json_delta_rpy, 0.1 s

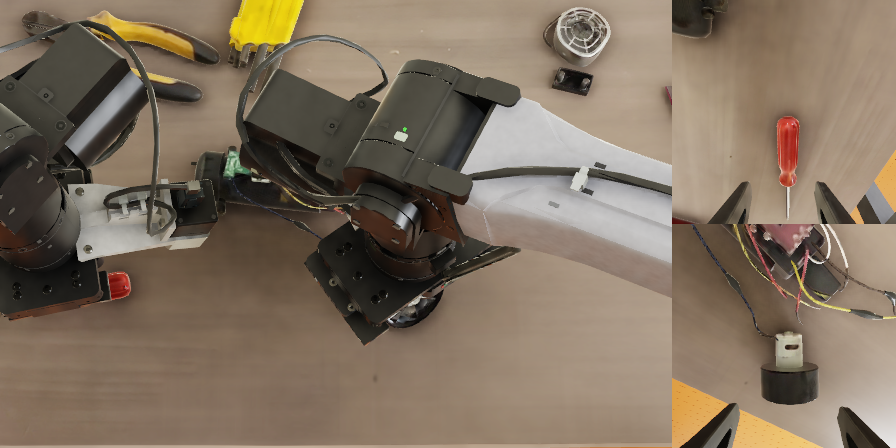R 207 -7 74, 0 -1 -100, 58 -81 1, 74. L 217 234 64, 0 0 -100, -98 -21 0, 46. Camera -8 27 869, 30 2 -95, 0 -100 -2

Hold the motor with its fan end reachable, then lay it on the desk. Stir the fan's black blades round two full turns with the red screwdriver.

{"right": {"position": {"x": 0.1, "y": -0.4, "z": 3.1}, "grip": 0.81}, "left": {"position": {"x": -0.2, "y": 0.2, "z": 2.7}}}
